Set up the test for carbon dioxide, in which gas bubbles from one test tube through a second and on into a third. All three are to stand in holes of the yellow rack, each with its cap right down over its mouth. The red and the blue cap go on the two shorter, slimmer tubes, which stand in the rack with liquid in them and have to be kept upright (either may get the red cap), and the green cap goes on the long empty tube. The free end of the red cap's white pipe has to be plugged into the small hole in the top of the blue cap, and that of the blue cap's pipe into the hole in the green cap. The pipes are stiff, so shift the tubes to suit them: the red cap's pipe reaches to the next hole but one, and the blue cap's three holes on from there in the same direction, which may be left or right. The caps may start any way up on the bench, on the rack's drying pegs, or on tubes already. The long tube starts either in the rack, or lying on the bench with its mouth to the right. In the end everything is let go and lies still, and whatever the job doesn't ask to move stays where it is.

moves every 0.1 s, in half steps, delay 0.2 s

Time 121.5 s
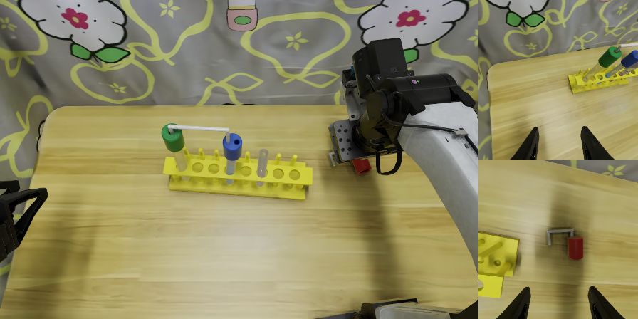C567 R556648317510597520598487514061 L431613285532563570594485470045

R524534499472494498500
R522530501474494499500
R520526499476496499500
R515516496482498500500
R511514491484498500500
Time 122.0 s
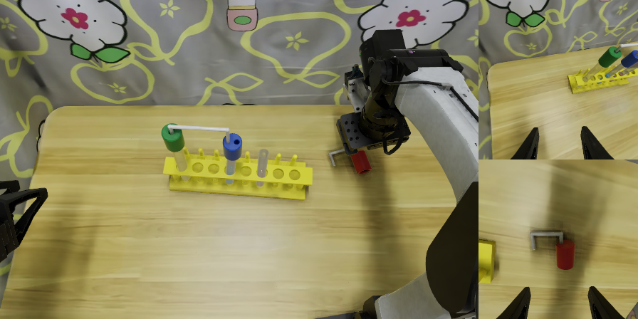C567 R562657321512599503597487519061 L431613285532563570594485470045

R508512489486498498500
R508514489486498498500
R508516489486500498500
R507516491486500500500
R509516491486500500500
